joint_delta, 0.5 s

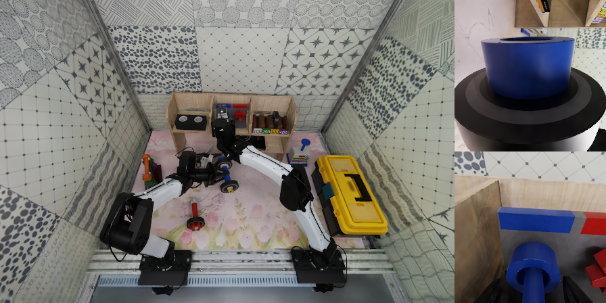R joints 46 132 123 -3 44 6, 534 81 294, 98 2 -18, 3 -100 5, 58. L joints -17 83 42 9 53 -62, 309 70 176, 23 -92 -32, 7 -31 95, 24. Camera -122 72 881, 62 -1 -78, 0 -100 1

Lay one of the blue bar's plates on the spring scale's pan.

R522235210411298342499 L500500500500500500476
